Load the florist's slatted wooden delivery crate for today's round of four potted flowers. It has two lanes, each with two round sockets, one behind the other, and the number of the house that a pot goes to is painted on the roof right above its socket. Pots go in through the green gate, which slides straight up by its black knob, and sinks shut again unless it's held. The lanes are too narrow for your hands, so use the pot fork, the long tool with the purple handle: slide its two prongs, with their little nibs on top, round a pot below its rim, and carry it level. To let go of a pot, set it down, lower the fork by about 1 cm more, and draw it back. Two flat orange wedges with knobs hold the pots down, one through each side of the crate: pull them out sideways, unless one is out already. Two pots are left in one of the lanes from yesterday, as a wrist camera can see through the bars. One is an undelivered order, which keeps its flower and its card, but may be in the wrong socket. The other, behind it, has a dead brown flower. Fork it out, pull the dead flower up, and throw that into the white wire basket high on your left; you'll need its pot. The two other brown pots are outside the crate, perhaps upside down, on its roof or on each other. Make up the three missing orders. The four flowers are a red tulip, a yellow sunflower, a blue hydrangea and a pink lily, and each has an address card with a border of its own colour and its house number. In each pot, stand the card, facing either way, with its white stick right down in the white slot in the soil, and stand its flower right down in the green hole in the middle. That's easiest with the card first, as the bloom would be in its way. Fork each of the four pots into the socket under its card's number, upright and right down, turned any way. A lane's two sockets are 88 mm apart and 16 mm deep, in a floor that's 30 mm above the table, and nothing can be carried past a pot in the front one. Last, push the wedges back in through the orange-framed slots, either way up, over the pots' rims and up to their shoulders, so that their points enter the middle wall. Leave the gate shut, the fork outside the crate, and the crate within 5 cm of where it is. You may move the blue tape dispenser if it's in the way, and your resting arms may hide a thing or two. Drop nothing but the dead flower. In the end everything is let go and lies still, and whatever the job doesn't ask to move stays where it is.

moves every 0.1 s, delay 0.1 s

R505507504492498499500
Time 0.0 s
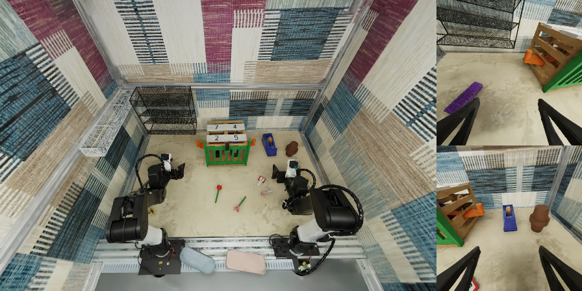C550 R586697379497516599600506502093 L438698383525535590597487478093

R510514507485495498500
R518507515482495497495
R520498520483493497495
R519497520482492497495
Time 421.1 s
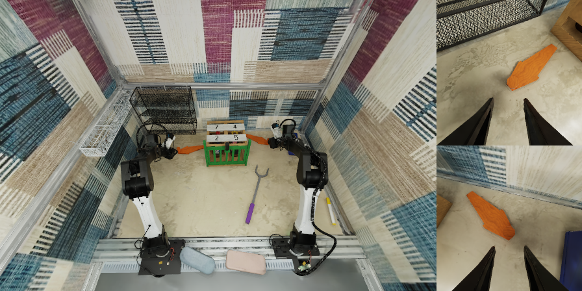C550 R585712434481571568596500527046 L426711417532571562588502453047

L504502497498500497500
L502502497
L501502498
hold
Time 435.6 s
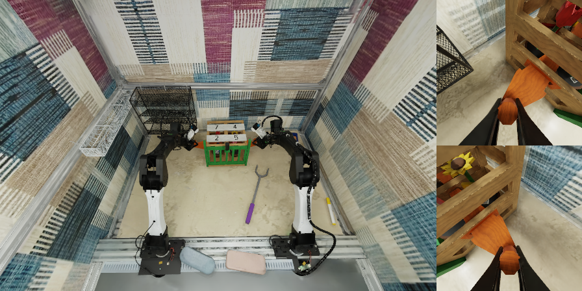C550 R554705427446571546569505573022 L461705425552571547572494431022

R482496497501498503490 L527493498503502498490
R482496497501498503490 L528495497502503498490
R482496497501498503490 L528495496502503498490
R482496497501498503490 L528495497502503498490
R482496497501498503490 L528495497502503498490
R483496497501498502490 L528495497502503498490
R483496497501498502490 L528495497502503498490
R483496497501498502490 L528495497502503498490
R483496497501498503490 L528495497502503498490
R483496497501498503490 L528495497502503498490
R483496497501498502490 L528495497502503498490
R483496497501498502490 L528495497502503498490
R483496497501498502490 L528495497502503498490
R483496497501498503490 L528495497502503498490
R483496497501498503490 L528495497502503498490
R483496497501498502490 L528495497502503498490
R500500500500500500490 L500500500500500500490
hold
L502499500
L502500500
R502499500 L502499499500500501490
R505499500500501498490 L502498499501500502490
R506499500 L502497498
R505498499501501497490 L502496498501500504490
R504497498501501496490 L501495497501500505490
R504495498501501496490 L502494496502500505490
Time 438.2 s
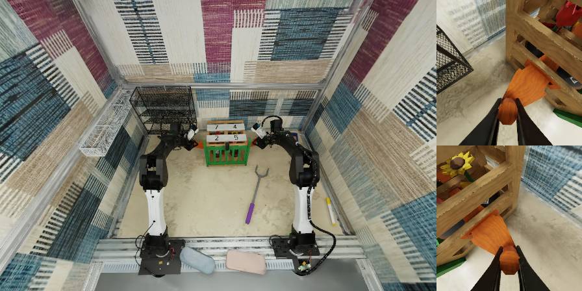C550 R554705427446571546569505573022 L461705425551572547572494431022

R505494498501501495490 L502493496502500506490
R505494498501501495490 L502493496502500505490
R504495498501501496490 L502493496502500505490
R504495498501501496490 L502494496502500504490
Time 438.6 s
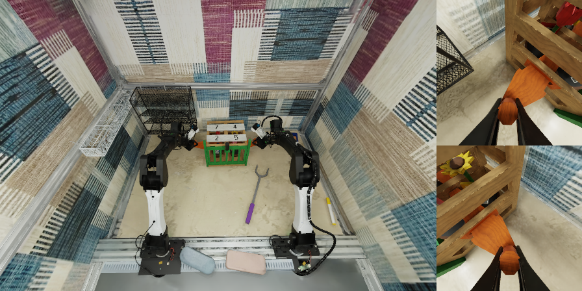C550 R554705427447571546569504572022 L461705425550572548573495431022

R504495498501501496490 L502494496502500503490
R505495498501501497490 L502494496502500503490
R505496498 L502494496502500503490
R504497498 L502495496
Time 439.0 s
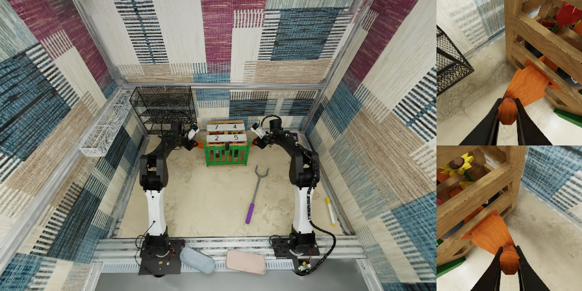C550 R554705426449573547570502572022 L462704424548573548573497431021

R504497498 L500496497
R504497499 L497497499
R504498500 L496497500
R504498500 L496497501
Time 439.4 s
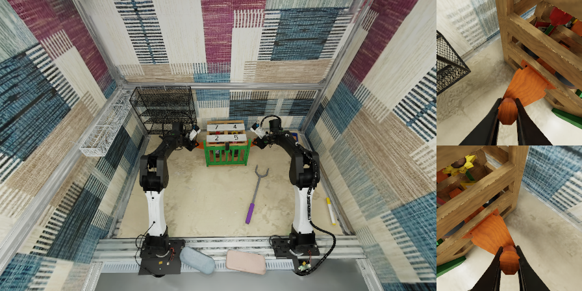C550 R554704426450573547569501572022 L463704423548573548572498431021

R504498500 L496497501
R504498500 L497497501
R502498500 L499497501
L499497501
L499497501
L499498501
L499498501
L499498501
L500498501
L499498501
L500498500
L501498500
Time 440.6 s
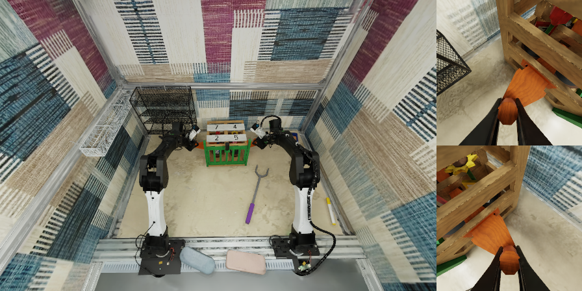C550 R554704426450573546569501572022 L462704423548573548572499431021

L501498500
R500498501 L501498500
R500498501500500499490 L501498500500500501490
R500498501500500498490 L501498501499500502490
R500497502500500497490 L501498501
R500497502500500496490 L500497503500500503490
R501497502500500495490 L501497504501500503490
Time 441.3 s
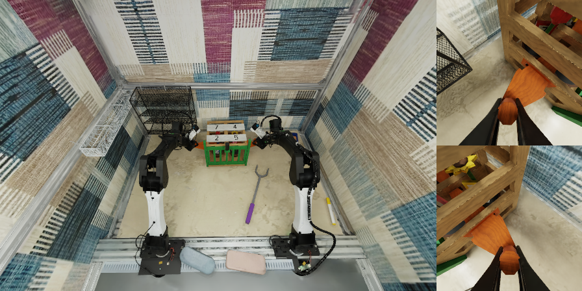C550 R554704426450574546569501572022 L462703423546575548573499431021

R501496503501500495490 L501496505501500503490
R500496504501500495490 L502497506
R499496505501500496490 L503498506
R500496505501500496490 L503498506
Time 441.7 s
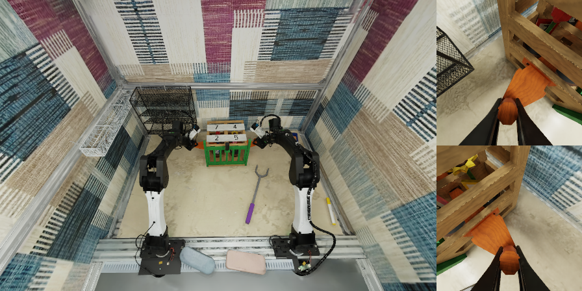C550 R554703425453575546569499572022 L461703423543577548573502431021

R500497505 L503499505
R499498505 L503499506
R499498505 L503499506
R499498505 L503499506
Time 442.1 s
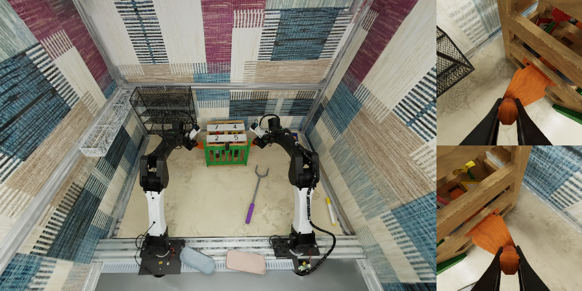C550 R554703425455576546569497572022 L461703423543577547573502431021

R499499505 L503499506
R499499505 L503499506
R499499505 L503499505
R499499504 L502499505503500499490
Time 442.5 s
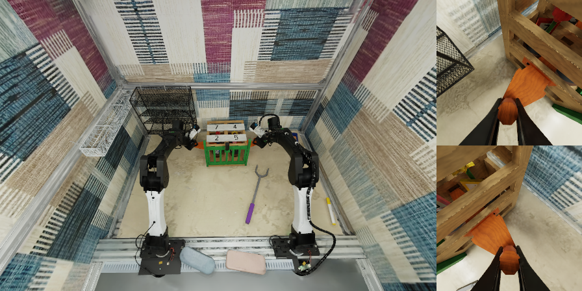C550 R554703426455577545569497573022 L461703423543577547572501431021

R499499504 L502499505
R499499504 L502499505
R499499504 L502499505
R499499504 L502499503
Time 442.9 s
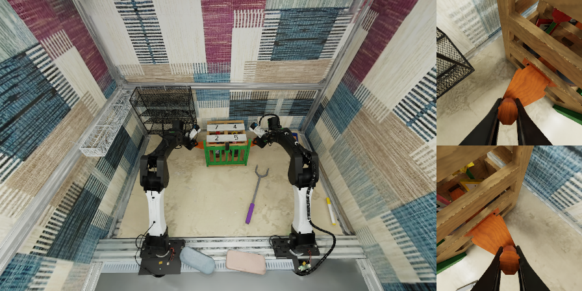C550 R554703426455577545569497573022 L462703424544576548572502431022

R499499504
R499499504
R499499504
R499499504
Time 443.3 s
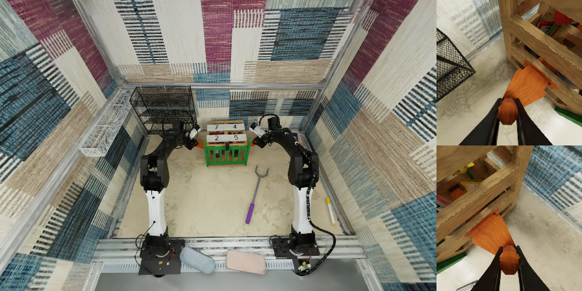C550 R554703426455577545569497573022 L462703425544576549573502431022

R499499504
R499499504
R500499503
R500499503
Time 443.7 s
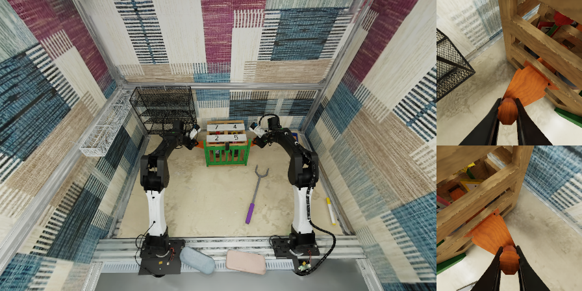C550 R554703426454577546568497573022 L462703425544575549573502431022

R501499502
L499498499
L499498499
L499498499
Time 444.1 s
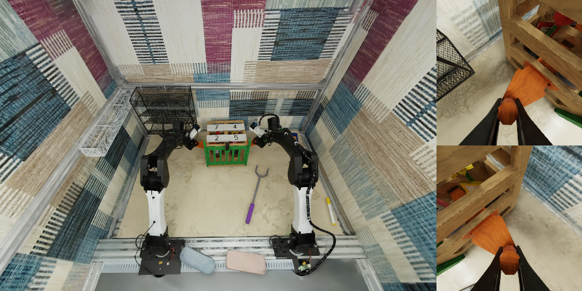C550 R554703427454576546569497573022 L462703425544575549572502431022

R498499499 L502498499
R495499499500499500490 L505499499500501501490
R493499500 L507499499
R494499501501499500490 L509499499500502500490
R492499502 L510499500
R489499503501498500490 L510499500500503500490
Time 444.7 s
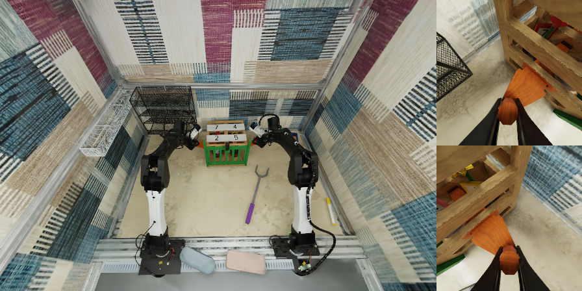C550 R554703427454576546569497573022 L464703424544575549572502431022

R487498503 L512499501500503500490
R484499504502497500490 L513499502500503500490
R484499504503497501490 L513498503501504500490
R485499504503497501490 L515499503501504500490
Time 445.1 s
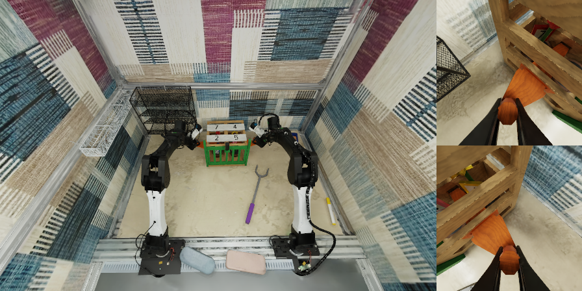C550 R554703427455577545568497573022 L465703424544575549572502431022

R485499504503498501490 L515498503501504500490
R485499504503497501490 L515498503501504500490
R485499504503498501490 L515498503501504500490
R485499504503498501490 L515499504501504500490
R485499504503498501490 L515499503501504500490
R485499504503497501490 L514499503501504500490
R485499504503498501490 L514499503502504499490
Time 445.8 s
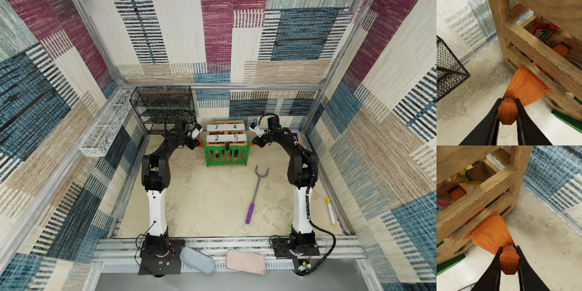C550 R554703427455577545568497573022 L465703424544576548572502431022

R485499504503498501490 L514499503502504499490
R485499504503498501490 L514499503503504499490
R485499504503497501490 L514499503502504499490
R485499504503497501490 L514499503503504499490
R485499504503498501490 L514499503503504499490
R485499504503498501490 L514499503503504499490
R485499504503498501490 L514499503503504499490
R485499504503498501490 L514499503503504499490
R485499504503498501508 L514499503502503498508
R485499504503498501500 L513499502502501498500
R485499504503497501500 L513500500502501497500
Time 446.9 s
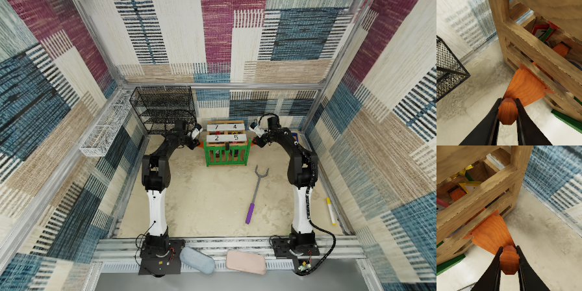C550 R554703427455577545568497573022 L465703424544576547572502431022

R485499504503497501500 L512500499502500496500
R486499503503499502500 L513501499501500495500
R486499502502500503500 L514502499501501495500
R486500500502500504500 L513501499501501496500
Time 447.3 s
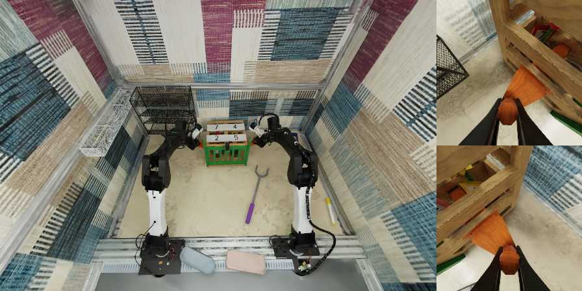C550 R554703427455577545568497573022 L465703424544576548573500432022

R487501498502501505500 L513501499502502496500
R485502497502500506500 L508501499502501496500
R485501497502499505500 L508501499502502496500
R487499497501499503500 L508501499501502496500
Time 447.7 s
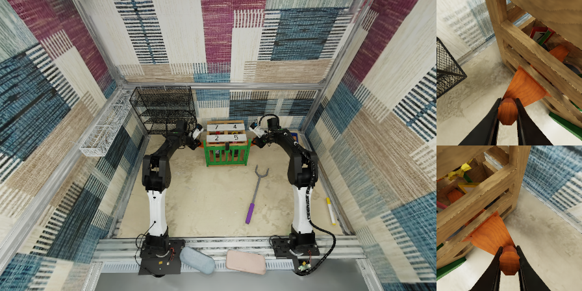C550 R553704427453575546570500571022 L466703424544576548574500432022

R488499497501498502500 L509501499501502497500
R488499497502498502500 L508501499501502497500
R488499496502497502500 L508501499501502497500
R488499496502497502500 L508501499501502497500
R488499497502497502500 L508501499501502497500
R488499497502497502500 L508501499501502497500
R488499496502497502500 L508501499501502497500
R488499496502497502500 L508501499501502497500
R488499497502497502500 L508501499501502497500
R488499497502497502500 L508501499501502497500
R488498497502497502500 L508501499501502497500
R488499496502497502500 L508501499501502497500
R488499496502497502500 L508501499501502497500
R488499496502497502500 L508501499501502497500
R486498495502497501500 L508501499501502497500
R485497493502497500500 L508501499501502497500
R484496493502497500500 L508501499501502497500
R484495492502497500500 L508501499501502497500
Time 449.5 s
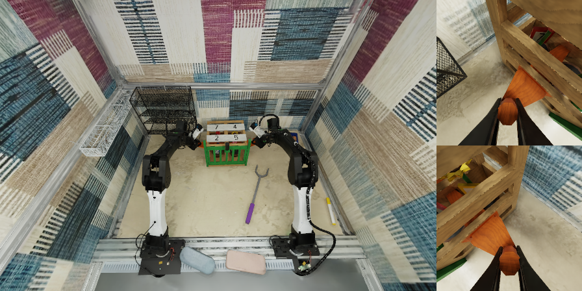C550 R553704427453575547571501571022 L466703424544576548574500432022

R484495492502496500500 L508501499501502497500
R485496492502496500500 L508501499501502497500
R485496492502496500500 L508501499501502497500
R485496492502496500500 L508501499501502497500
R485496492501496500500 L508501499501502497500
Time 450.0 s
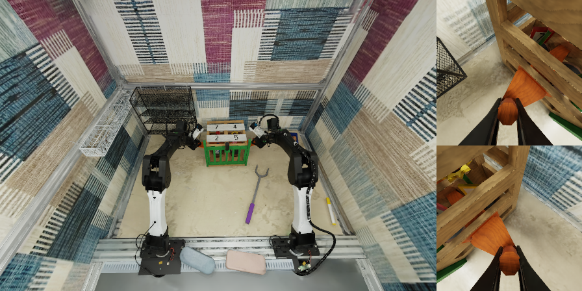C550 R553704427453575547571500570022 L466703424544576548574500432022

R485496492501496500500 L508501499501502497500
R485495492501496500500 L508501499501502497500
R485496492501496500500 L508501499501502497500
R485496492501496500500 L508501499501502497500
R485496492501496500500 L508501499501502497500
R485495492502496500500 L508501499501502497500
R485496492501496500500 L508501499501502497500
R485496492501496500500 L508501499501502497500
R485496492501496500500 L508501499501502497500
R485495492502496500500 L508501499501502497500
R486495491501496500500 L508501499501502497500
R486494491501496500500 L508501499501502497500
R486493490501496500500 L508501499501502497500
R486492490501496500500 L508501499501502497500
R484492488501496500500 L508501499501502497500
R482491487501495500500 L508501499501502497500
R482491487501495500500 L508501499501502497500
R484492488501495500500 L508501499501502497500
R484492488501495500500 L508501499501502497500
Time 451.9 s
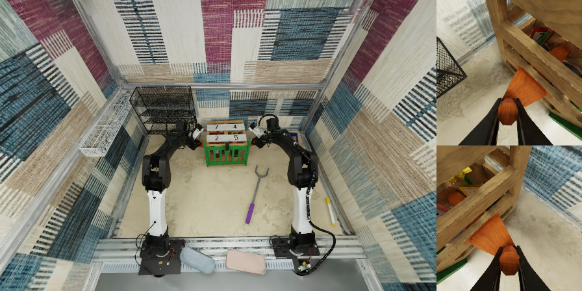C550 R552704427454575547571500570022 L466703424544576548574500432022

R484492488501495500500 L508501499501502497500
R484492488501495500500 L508501499501502497500
R484492488501495501500 L508501499501502497500
R484492488501495501500 L509501499501502497500
R485492488501495501500 L508501499501502497500
R485492488501495501500 L508501499501502497500
R485492488501495501500 L508501499501502497500
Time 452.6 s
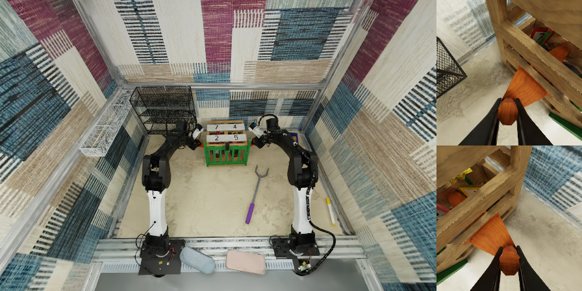C550 R552704426454575548572499570022 L466703424544576548574500432022

R485492489501494501500 L508501499501502497500
R486494489500494501500 L508501499501502497500
R486494490499494501500 L508501499501502497500
R487495490499494501500 L508501499501502497500
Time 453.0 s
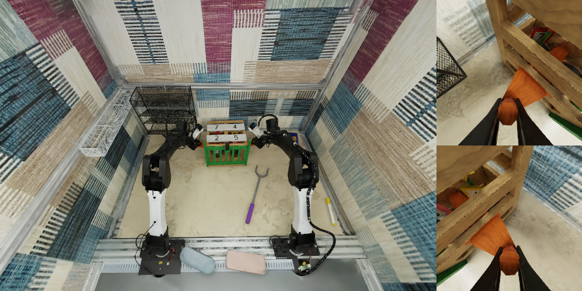C550 R552703426455575549572498569022 L466703424544576548574500432022

R487495490499495501500 L508501499501502497500
R487494490499495501500 L508501499501502497500
R487495490499495501500 L508501499501502497500
R487495490499494502500 L508501499501502497500
R487495490499494502500 L508501499501502497500
R487495490499494502500 L508501499501502497500
R487495490499494502500 L508501499501502497500
R487495490499494502500 L508501499501502497500
R487495490499494502500 L508501499501502497500
R490496492499495502500 L504501499501502497500
R492497494499495503500 L499502499501501497500
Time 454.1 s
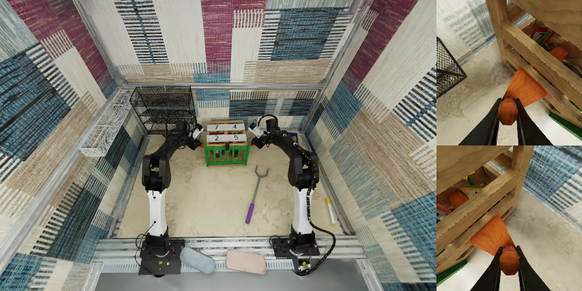C550 R552703426455575549572497569022 L466703424544576548574500432022

R495499496499496503500 L500502499501501497532
R497500497499496503500 L500502499501501497532
R500501499499497503500 L497506494498500498519
R503503500499497504500 L488514489494498500500
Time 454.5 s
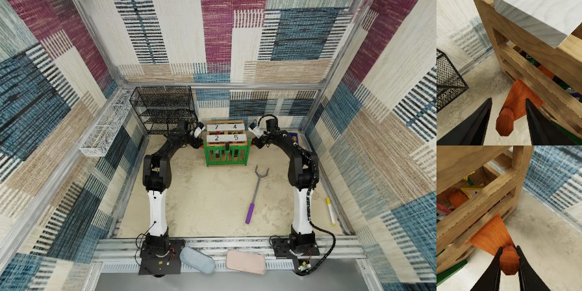C550 R552703426455575549572497569022 L471699427549569553571503430053

R502503500499497504532 L482517487492497502500
R502503500499497504532 L485517487491498502500
R508507499497500501519 L486513490493498502500
R525515500494505497500 L490509492495499502500
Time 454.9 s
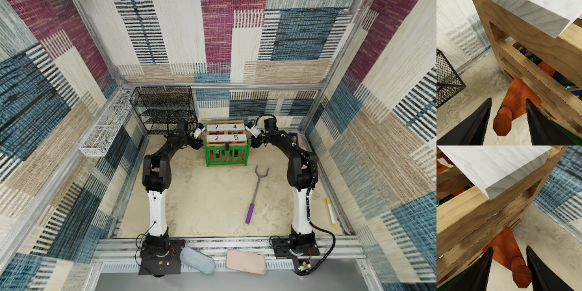C550 R545699427446568550566498575053 L469702425548571551572500431054

R529521499491506496500 L496507493497500501500
R527521498491506496500 L500504496
R524521498492506496500
R519523497492505496500 L501498501
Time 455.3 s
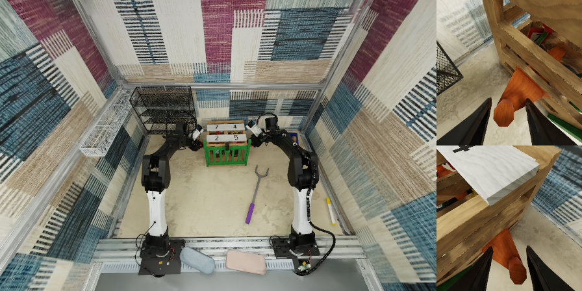C550 R548698427447569550568499574053 L467704424548574548573498432054

R510521496493503496500 L496492495500501501500
R503519497495502497500 L491486489
R501514498497501498500 L486478484
R500507500 L481474481
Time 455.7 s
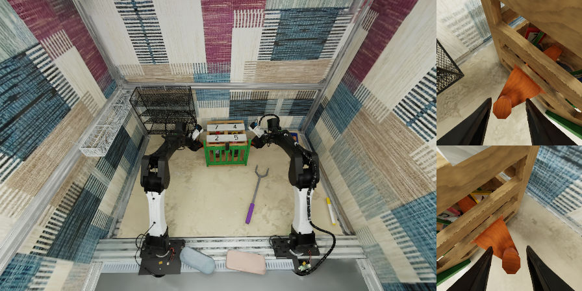C550 R551703426450573547570501572053 L466700421547574548572499431054

R505496494499500499500 L481475483
R510489488 L483479485500500499500
R513483485 L491491489
R515476484 L497501492
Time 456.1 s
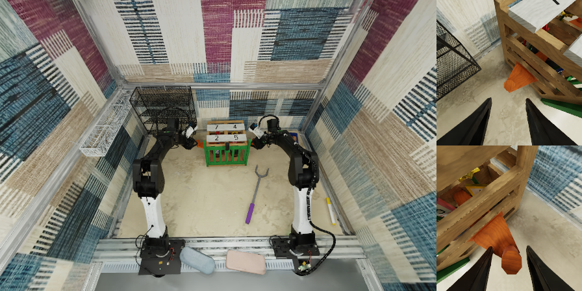C550 R553705424452575545570502572053 L459690417546573551574501432054

R515468486 L501507496497502499500
R510465488504498502500 L502508498497501499500
R506468489504498502500 L501507499
R504473489503498502500 L501506500
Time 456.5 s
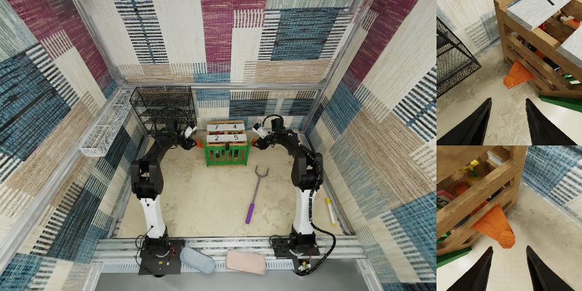C550 R557700422453575546570501571053 L459691416546573550573500432054

R503476490502498502500 L501506501
R503476490503498503500 L501506501
R504474491503499503500 L500506501
R504472491504499503500 L500506501
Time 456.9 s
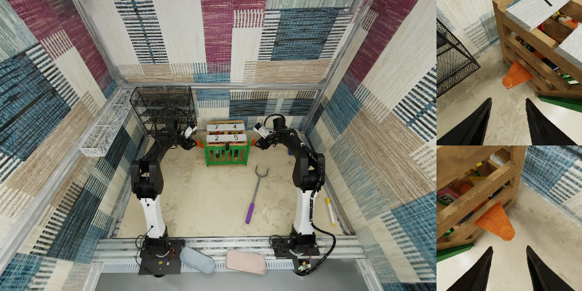C550 R559699420453576545570502571053 L459690416547573549573499431054

R502473492504499503500 L500506501
R500477493504498503500 L500505501
R498480493503498503500 L500505501
R498482493503498502500 L500504501
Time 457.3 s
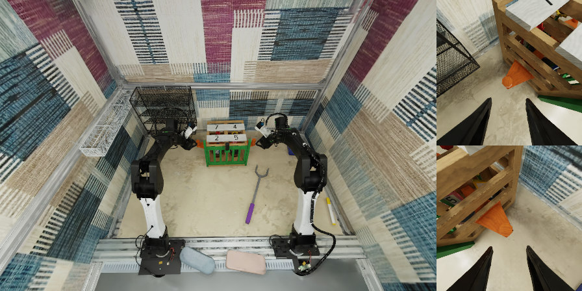C550 R560697420453575546570501571053 L460691416547573549573499431054

R498483494503499502500 L500502501
R499482494503499502500
R499483496503499502500
R499487498503499502500
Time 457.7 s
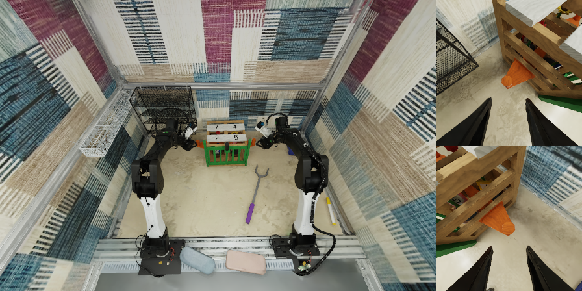C550 R559694419452574547570500572053 L460692416547574548573498431054

R499495499
R500502500
R500504501
R500503502
